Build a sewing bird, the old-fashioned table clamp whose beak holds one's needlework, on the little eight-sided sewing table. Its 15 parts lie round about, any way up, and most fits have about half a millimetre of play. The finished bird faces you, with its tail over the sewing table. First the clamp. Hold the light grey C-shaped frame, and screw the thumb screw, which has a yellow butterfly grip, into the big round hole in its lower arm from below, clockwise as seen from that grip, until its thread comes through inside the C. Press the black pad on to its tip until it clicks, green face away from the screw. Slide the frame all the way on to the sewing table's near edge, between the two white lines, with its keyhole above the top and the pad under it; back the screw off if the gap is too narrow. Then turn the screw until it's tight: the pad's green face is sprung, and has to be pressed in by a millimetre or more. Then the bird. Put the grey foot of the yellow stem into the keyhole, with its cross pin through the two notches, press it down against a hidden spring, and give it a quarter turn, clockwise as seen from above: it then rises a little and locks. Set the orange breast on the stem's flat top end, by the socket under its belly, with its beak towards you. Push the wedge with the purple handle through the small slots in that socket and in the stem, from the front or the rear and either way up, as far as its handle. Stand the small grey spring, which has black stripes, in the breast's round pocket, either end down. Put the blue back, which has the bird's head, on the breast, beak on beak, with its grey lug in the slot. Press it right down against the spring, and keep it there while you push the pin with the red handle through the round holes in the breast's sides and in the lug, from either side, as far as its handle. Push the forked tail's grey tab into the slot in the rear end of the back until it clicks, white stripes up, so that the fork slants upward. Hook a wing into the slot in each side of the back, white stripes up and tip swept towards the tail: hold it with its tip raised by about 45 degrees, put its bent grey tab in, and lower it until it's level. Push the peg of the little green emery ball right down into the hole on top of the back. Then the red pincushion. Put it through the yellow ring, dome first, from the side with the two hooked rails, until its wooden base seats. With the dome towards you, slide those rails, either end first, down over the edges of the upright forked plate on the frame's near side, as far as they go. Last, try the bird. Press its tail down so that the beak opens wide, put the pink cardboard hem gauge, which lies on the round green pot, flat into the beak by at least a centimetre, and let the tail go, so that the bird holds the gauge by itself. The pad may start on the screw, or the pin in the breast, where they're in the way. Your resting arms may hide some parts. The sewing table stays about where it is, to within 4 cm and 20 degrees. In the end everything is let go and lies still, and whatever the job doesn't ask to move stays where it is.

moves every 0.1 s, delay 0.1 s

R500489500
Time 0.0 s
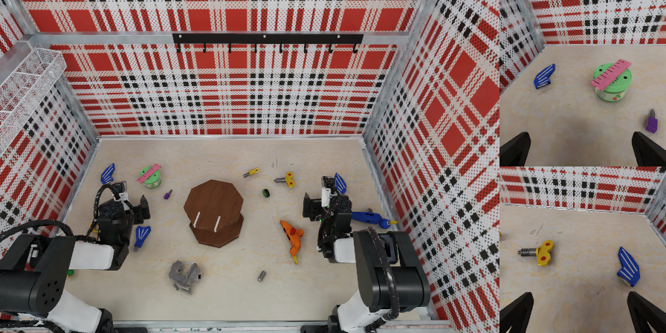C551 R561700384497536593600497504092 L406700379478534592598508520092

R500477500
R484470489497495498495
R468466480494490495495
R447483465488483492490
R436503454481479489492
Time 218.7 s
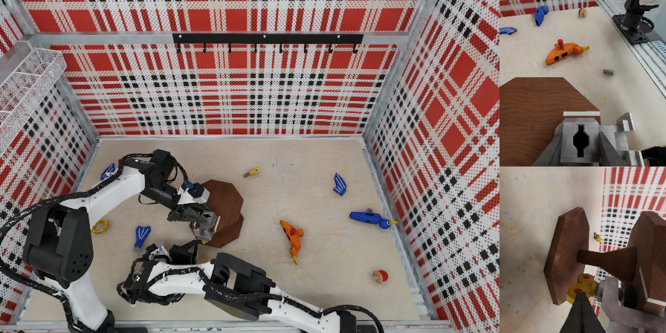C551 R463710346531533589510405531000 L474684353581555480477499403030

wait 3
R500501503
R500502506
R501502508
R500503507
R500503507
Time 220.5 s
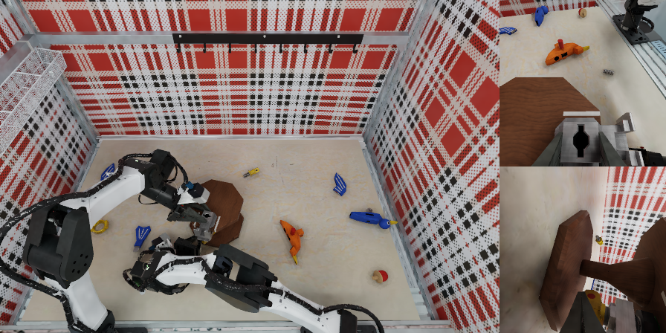C551 R465715353533532589508405531000 L474684353581555480477499403030

R498491507501499503500
R499490504501499503500
R500489501501499503500
R501488498501499503500
R502488495500499503500
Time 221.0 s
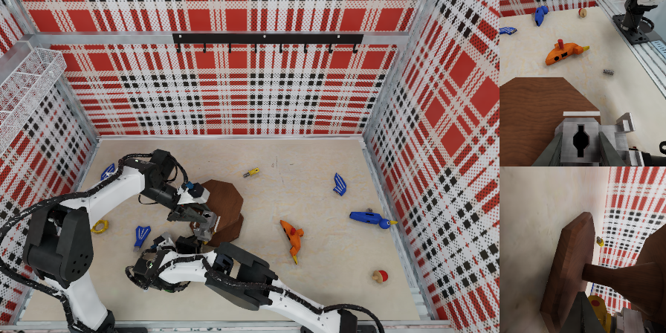C551 R465716355532531589508405530000 L474684353581555480477499403030

R503487492500500503500
R503488492
R504488490
R506488489
R508488487
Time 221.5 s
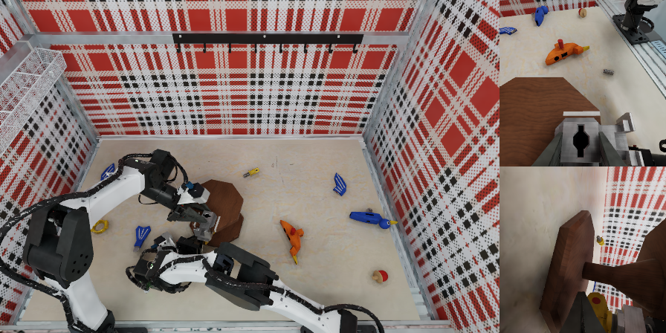C551 R466716354532531589511405529000 L474684353581555480477499403030

R508488488
R507488490
R506489493
R505489494
R505489494
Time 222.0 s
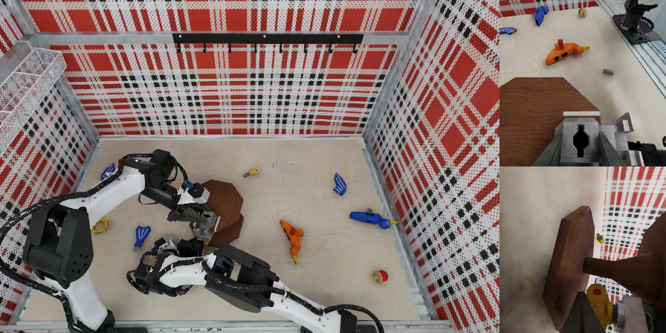C551 R466715352532531590511405529000 L474684353581555480477499403030

R504489494
R504489494
R504489495
R504489495
R504489495
R504489494
R504489494
R504489495
R504489495
R504489495
R504489494
R504489494
R504489494
R504489495
R504489495
R504489495
R503489494
R503489494
R504489495
R504489495
R504489495
R503489494
R503489494
R503489495
R504489495
R504489495
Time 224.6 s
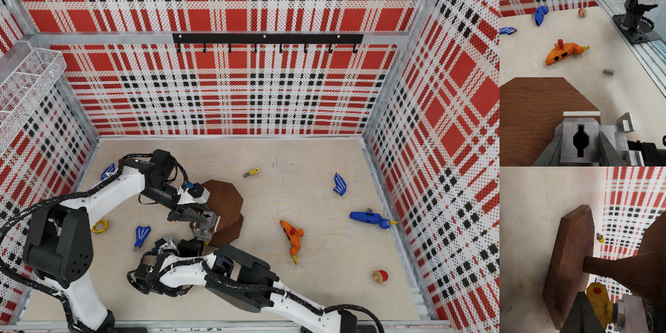C551 R467715352532531590511405529000 L474684353581555480477499403030

R503489495
R503489494
R503489495
R503489495
R504489495
R503489494
R503489495
R503489495
R503489495
R503489494
R503489495
R503489495
R503489495
R503489495
R503489495
R505489492
R507489490498498500500
R508489490
R507489489498496501500
R505490490499494501500
R505490491499493501500
R504491492499491501500
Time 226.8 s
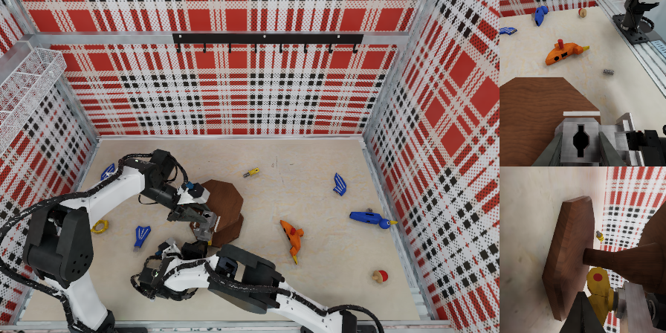C551 R470715349529531591508405530000 L474684353581555480477499403030

R503491493499490502500
R502491495499490502500
R502491497499490502500
R504492498499489501500
R505492498499490500500
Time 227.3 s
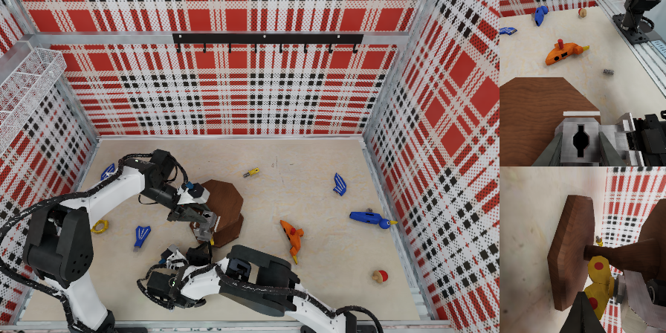C551 R472714347517531593507405530000 L474684353581555480477499403030

R507492499499489499500
R509493501500489498500
R509493502500490499500
R510493504500490498500
R512493506501490498500
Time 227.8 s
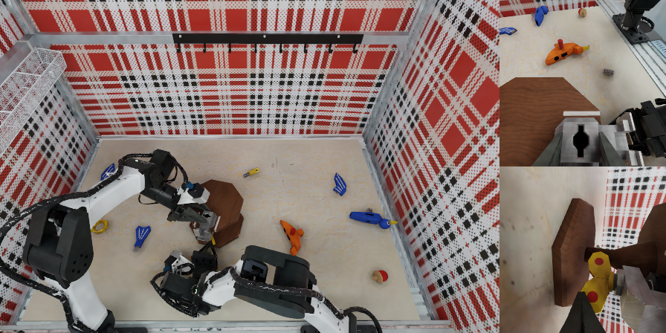C551 R473714345504532595504405532000 L474684353581555480477499403030

R512493507501491498500
R512493510501491499500
R513492511501491499500
R513492512501491499500
R514492514502492499500
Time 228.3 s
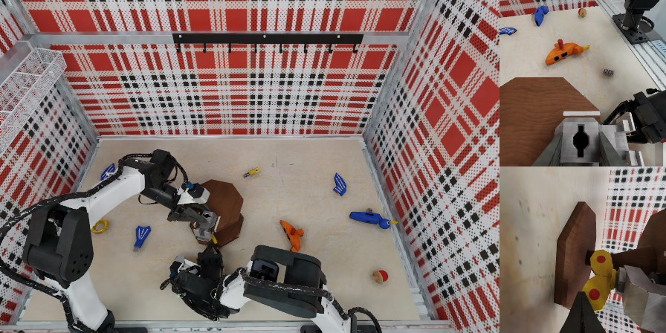C551 R475715345490534594498406534000 L474684353581555480477499403030

R514493516502492500500
R515492516503493500500
R500500500500500500500
R500500500500500500500
hold
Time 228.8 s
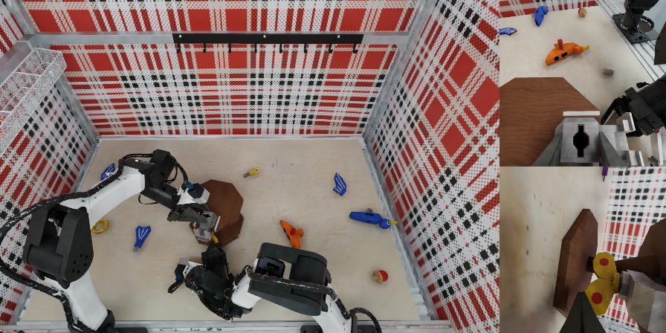C551 R475715346482535592493406534000 L474684353581555480476500403030

R503499500
R503499500
R502496500501506502500
R502493501502513502500
R502490501503518502500
R502489500504521503500
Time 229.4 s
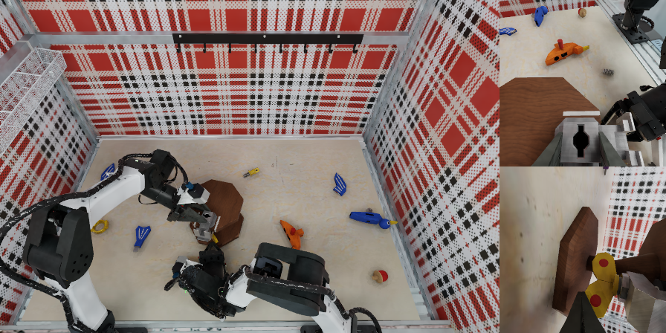C551 R474714347491534594496406534000 L474684353581555480476500403030

R505490493504518502500
R507493487503513501500
R508497484502507500500
R507498485501503500500
R503498487
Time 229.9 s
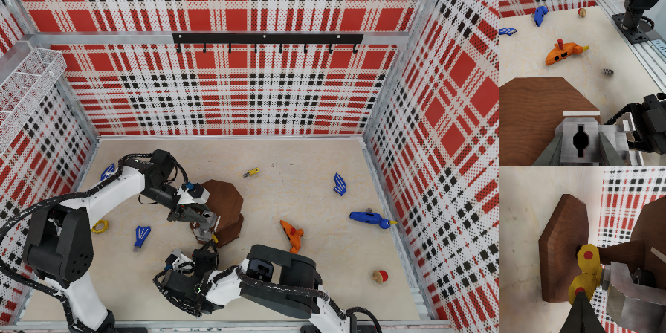C551 R475711345507531595501405531000 L474684353581555480476500403030

R499496488
R496495487500500504500
R494494487500500504500
R495494488500499504500
R496496491500499504500
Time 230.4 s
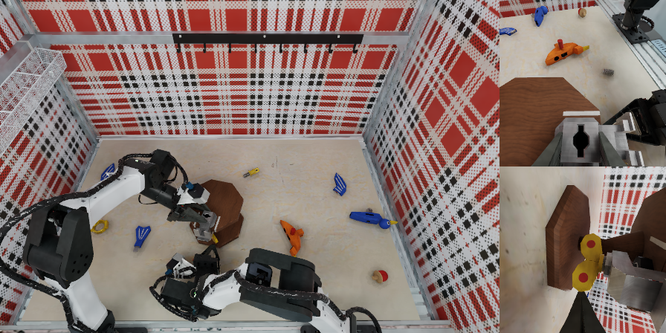C551 R475710342508531595501405531000 L474684353581555480476500403030

R497498494500499503500
R497497496500499503500
R496497496501499504500
R495496496501499504500
R495497496501499504500
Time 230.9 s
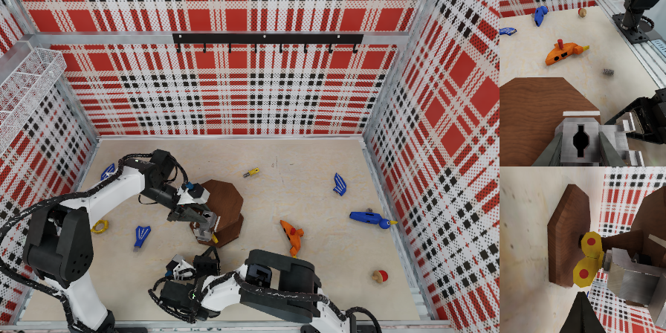C551 R476710341509531595501405531000 L474684353581555480476500403030

R495497496500499504500
R494497496500498504500
R494497496500498504500
R494497496500498504500
R494497496500498504500
R494497496500498504500
R494497496500498504500
R494497496500498504500
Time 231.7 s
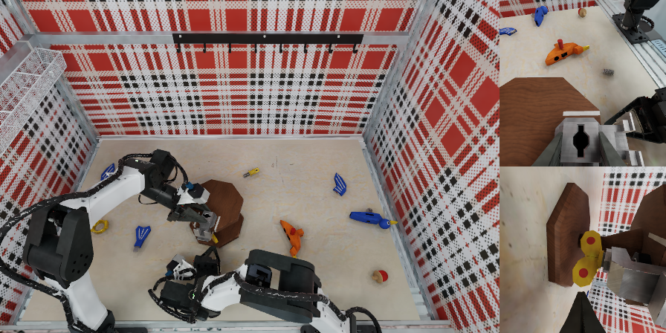C551 R476710341509530595501405530000 L474684353581555480476500403030

R494497496500498503500
R496498497
R499498499
hold
hold
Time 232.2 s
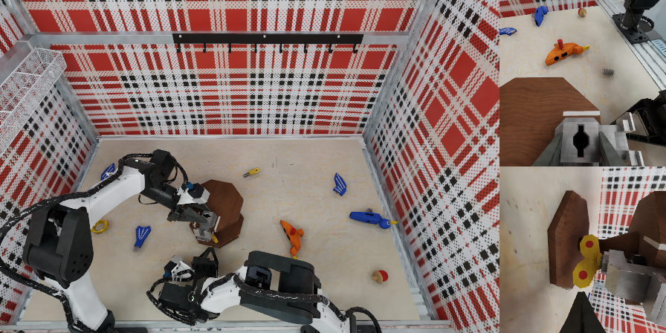C551 R475710340507530595503405530000 L474684353581555480476500403030

hold
hold
hold
R499497500
R499497500
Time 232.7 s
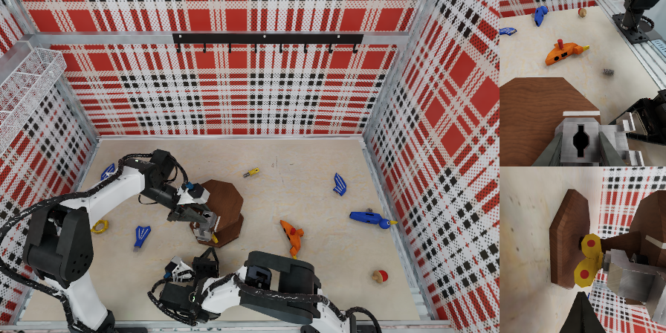C551 R475711340507530595502405530000 L474684353581555480476500403030

R499497500
R499497500
R499498500
R499498500 L499500500
R499498500 L499499499
R499498500 L499499498
R499498500 L499499497
R499498500 L499498496
R499498500 L499498496
R499498500 L499498495
L499498495
L499498494
L500500500500500500490
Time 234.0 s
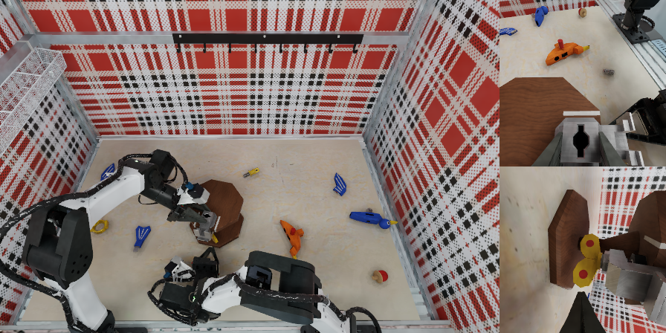C551 R475710340507530595502405530000 L474684353581555481477500403030

hold
hold
hold
hold
hold
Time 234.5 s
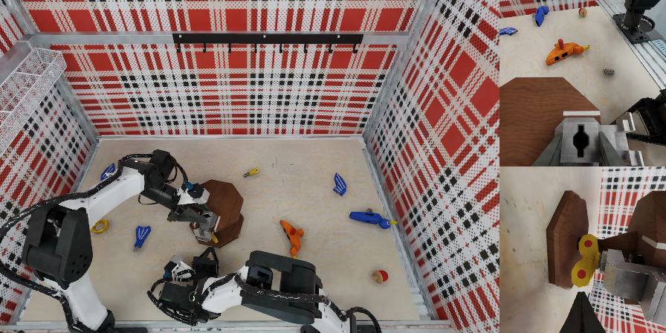C551 R475710340506531595503405530000 L474684353581555481477500403030

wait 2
L500500500500500500520
L500500500500500500520
L500500500500500500518
L502498493496501499500
L502498490495501499500
L502498490495501499500
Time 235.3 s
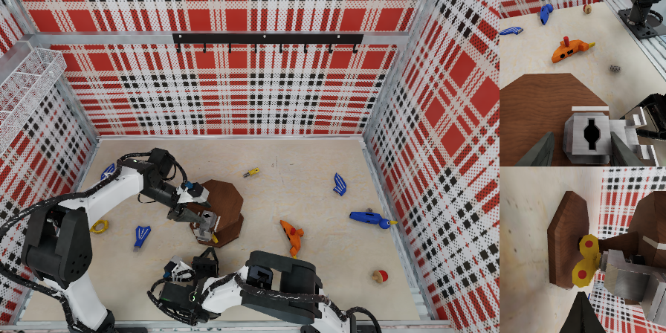C551 R475710340506531595503405530000 L474685355581556484478504402049

L493492492495501499500
L484486494495502500500
L476481496495502500500
L473479496495502499500
L482486493495502498500
L492495484491503499500
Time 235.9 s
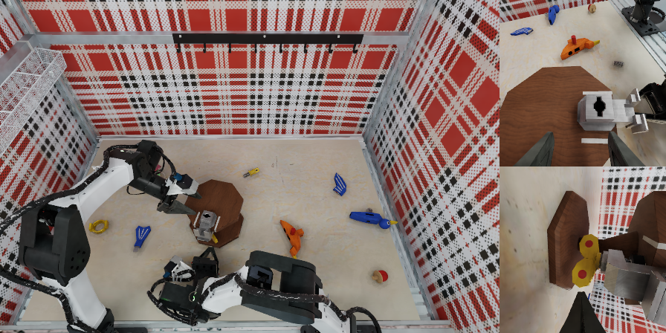C551 R475710340506531595503405530000 L464678360581557490481509402049

L501501480489504499500
L505501481490504499500
L505500484491503499500
L505499484491503498500
L505499485491502498500
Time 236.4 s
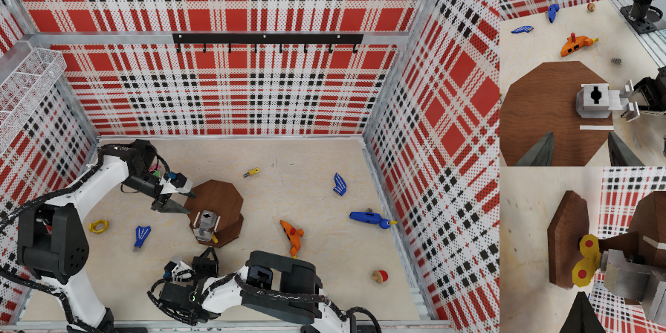C551 R475710340506531595503405530000 L463679359581558487479508402049

L506499485491502498500
L506499485491502498500
L506499485491502498500
L506499485491502498500
L506499485491502498500
L506499485491502498500
L505499487492502498500
L503498490493501498500
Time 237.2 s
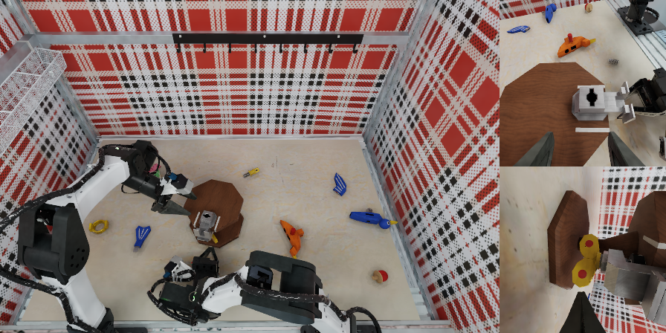C551 R475710340506531595503405530000 L464679357580557484478504403049

L502498494495501498500
L502497496497500498500
L502497497498500498500
L502496498
L502496498
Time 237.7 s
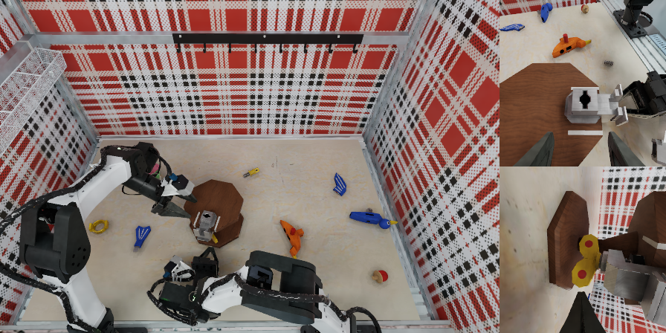C551 R475710340506531595503405530000 L464679356580557482478501403049

L502496498
L502496497
L502496498
L502497498
L502497498
R502497497500501502514 L492497504499497498500
R503494493501501503508 L482498509499493498500
R505491490501502503507 L469498517499489498500
R505488488502502504500 L459499522499485499500
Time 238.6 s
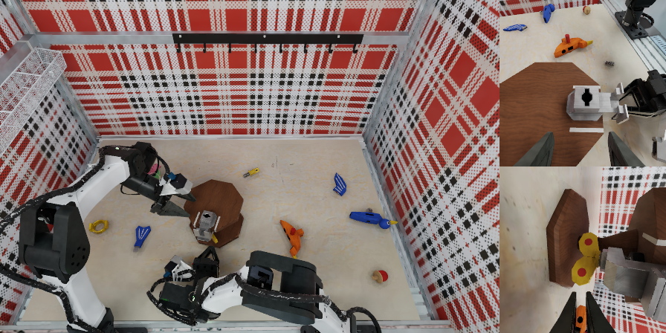C551 R475709339507531595505405531008 L460679358581556486483501402049

R506487488502502504509 L463499519499487499500
R509486488503502504507 L471499514499490499500
R510486488503503503509 L484499507499494499500
R509485488503503503506 L493499502
R511483486504503504513 L498499500
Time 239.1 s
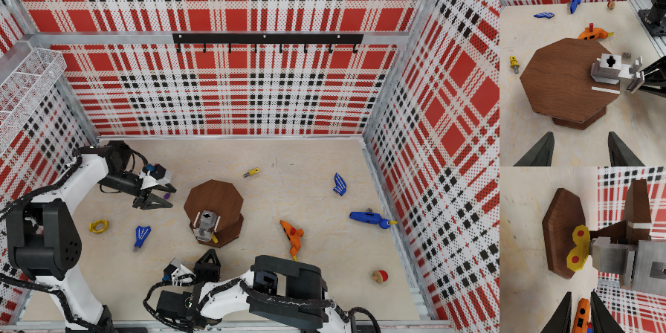C551 R476705334506532595513406531022 L449679365583556498497501400049

R514481484504503504510
R528475480503505504505
R540469477501506505500
R564469484496507500500
R583475493492507496500
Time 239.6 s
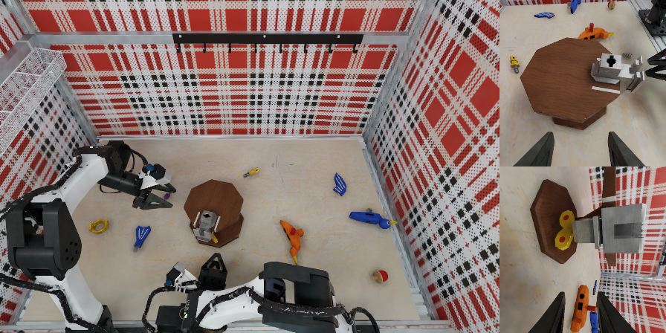C551 R484695327507532595524407529032 L449679365583556498497501400049

R589489513485512500500
R582500529480517507500
R555509543479521518500
R531517545480520526500
R509523546482519531500
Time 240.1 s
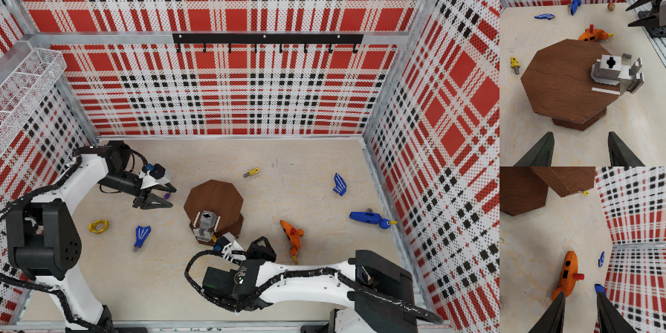C551 R515688339523552583551421535032 L449679365583556498497501400049

R499525546483518534500
R494522548485518538500
R488518551486519541500
R487519552487520542500
R487520552486521543500
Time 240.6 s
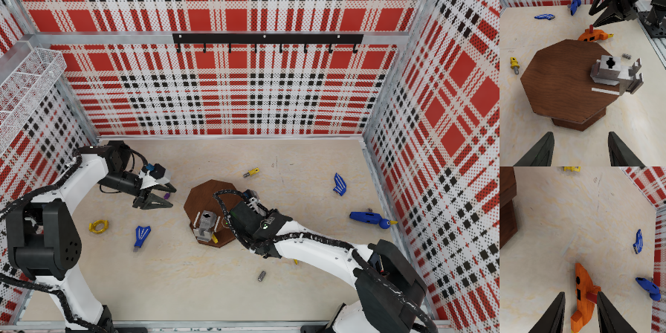C551 R519693360518574565589460522032 L449679364583555498497501400049

R487520551486521544500
R487518551487522544500
R486517551487522545500
R486517551487523545500
R487517552487523545500
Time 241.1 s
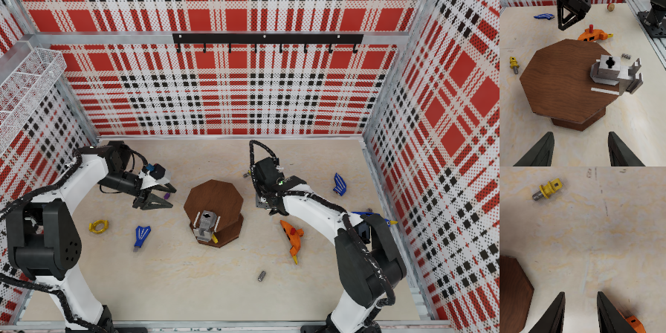C551 R521697382495586551599511490032 L449679364583555498497500400049

R488516553487524545500
R488515553487524545500
R489514554487524546500
R489515555487524546500
R489516556487524546500
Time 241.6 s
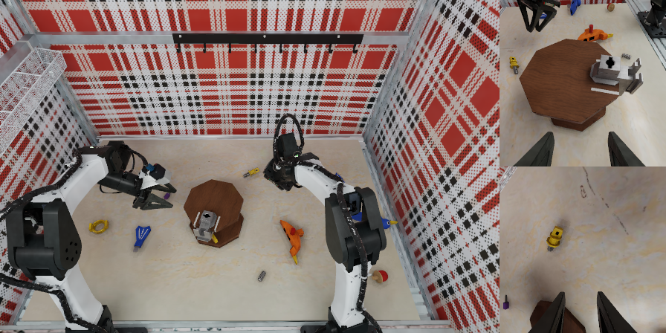C551 R522700404468583546570554453032 L449679364583555497497500400049

R483520544491516534500
R478523531494509523500
R477521518497503513500
R478518514500500508500
R483514510501498505500
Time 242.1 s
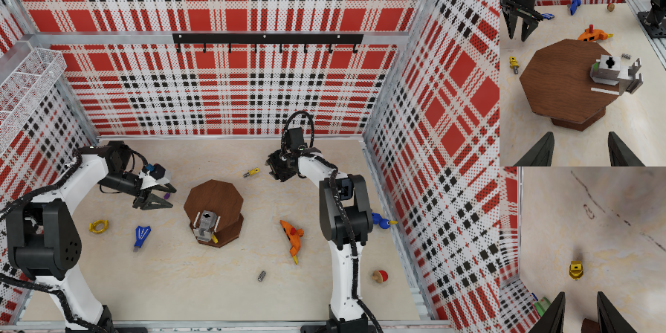C551 R519706416454576546543564437032 L449679364583555497497500400049

R488511507501497504500
R492510506501497503500
R493511504501497502500
R494512504501497502500
R494512504501497501500
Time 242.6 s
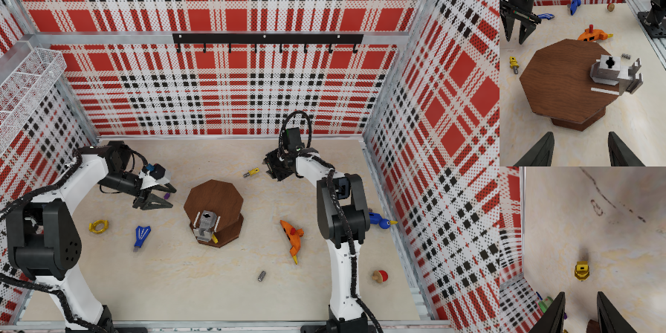C551 R518706417453575547542566437032 L449679364583555497497500400049

R494512503500497501500
R494513503
R494513503
R494514502
R495515502
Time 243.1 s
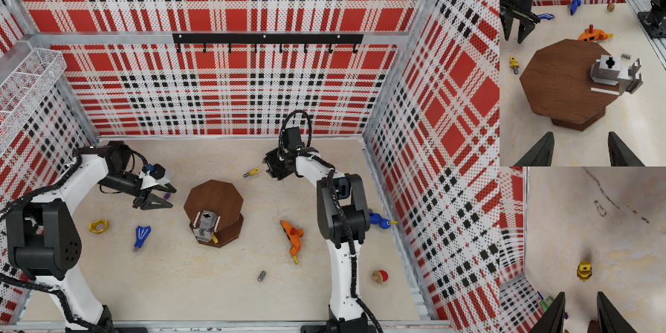C551 R518705417453574547542566438032 L449679364583555497497500400049

R495515501
R495513501
R495508501
R495507501
R495507502
R495507501
R496507501
